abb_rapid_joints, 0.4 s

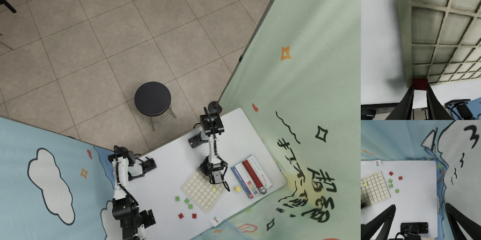R joints -12 76 98 -83 -6 -11, 277 -276 308, 50 -1 -87, -1 -100 1, 94. L joints -16 79 39 -51 15 -42, 167 134 23, -11 -24 -96, 44 -88 17, 24. Camera 133 -10 1358, -22 11 -97, 46 89 0
T_ROB_R: MoveAbsJ [-12.4,76.2,98.2,-82.6,-5.6,-11.1], vmax, fine, tool0;
T_ROB_R: g_MoveTo 94.0;
T_ROB_L: MoveAbsJ [-16.3,79.4,38.6,-51.3,15.1,-42.0], vmax, fine, tool0;
T_ROB_L: g_MoveTo 23.8;

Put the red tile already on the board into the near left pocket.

T_ROB_L: MoveAbsJ [-14.4,79.7,38.5,-51.4,15.5,-39.6], vmax, fine, tool0;
T_ROB_L: g_MoveTo 13.0;
